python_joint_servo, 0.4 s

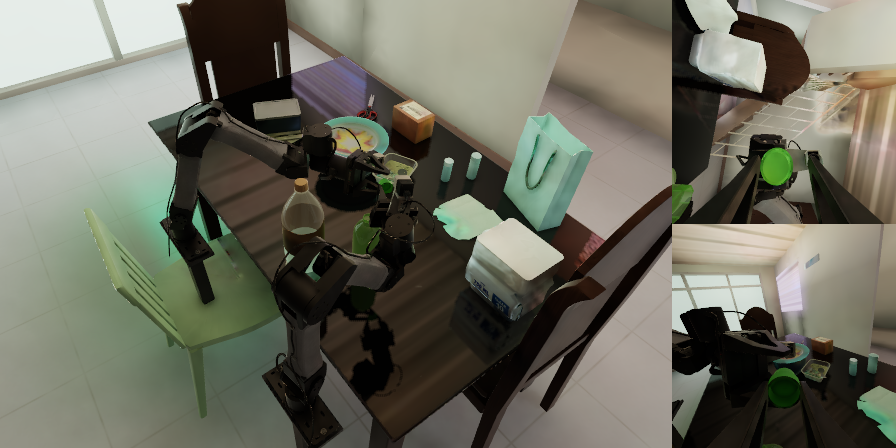R joints 9 92 46 59 -51 18, 395 -114 288, 49 86 15, 87 -47 -14, 32. L joints -37 108 75 36 29 -104, 404 -89 292, 41 -91 2, 18 11 98, 51. Camera -199 -711 1038, 41 56 -72, 80 -60 0
right.servo_j([0.151, 1.610, 0.811, 1.034, -0.890, 0.310])
right.gripper.move(0.032)
left.servo_j([-0.638, 1.882, 1.311, 0.621, 0.507, -1.811])
left.gripper.move(0.051)

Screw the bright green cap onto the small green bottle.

right.gripper.move(0.015)
left.servo_j([-0.644, 1.889, 1.318, 0.592, 0.502, -1.810])
left.gripper.move(0.046)
